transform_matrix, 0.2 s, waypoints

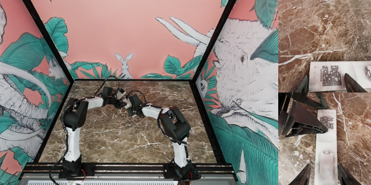R 396 3 47, 47 36 -81, 60 -80 0, 50. L 478 72 28, 37 -66 -65, -80 -59 14, 64. Camera -119 -57 880, 63 0 -77, 1 -100 0
right matrix: 0.647 0.599 0.471 0.396 0.482 -0.801 0.356 0.003 0.590 -0.003 -0.807 0.047; gripper: 0.050
left matrix: 0.476 -0.797 0.371 0.478 -0.465 -0.586 -0.663 0.072 0.746 0.143 -0.650 0.028; gripper: 0.064

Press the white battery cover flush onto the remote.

right matrix: 0.652 0.592 0.474 0.395 0.477 -0.806 0.351 -0.002 0.590 -0.003 -0.807 0.047; gripper: 0.040
left matrix: 0.489 -0.797 0.355 0.474 -0.461 -0.581 -0.670 0.070 0.741 0.164 -0.651 0.027; gripper: 0.063
